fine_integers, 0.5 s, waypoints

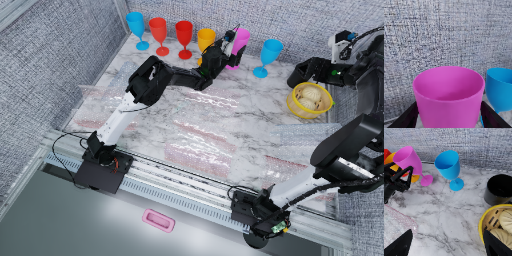R 466 -329 239, 62 48 -62, 37 -88 -31, 89. L 601 -58 173, 94 -33 10, -33 -94 -2, 74. Camera -91 -80 710, 41 13 -90, 30 -95 0
46557,-32893,23889,-24640,-3158,-10440,8912,60123,-5789,17285,19322,-3520,21401,7442

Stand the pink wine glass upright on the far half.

46541,-32888,23767,-24644,-3133,-10390,8970,60681,-5205,17115,18882,-3156,21830,6363
